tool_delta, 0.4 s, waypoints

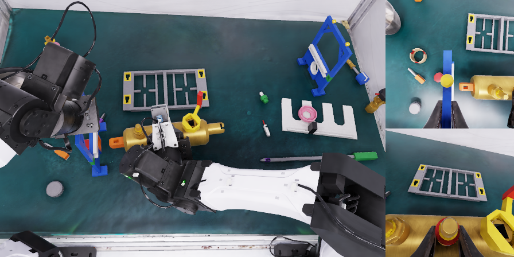R -35 612 296, -10 46 88, 99 -6 15, 29. L -205 521 280, -8 87 48, 99 1 15, 8. Camera 724, 4 90 44, 100 -5 0

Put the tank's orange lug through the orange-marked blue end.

R500500500500500500471 L496513505498500499492
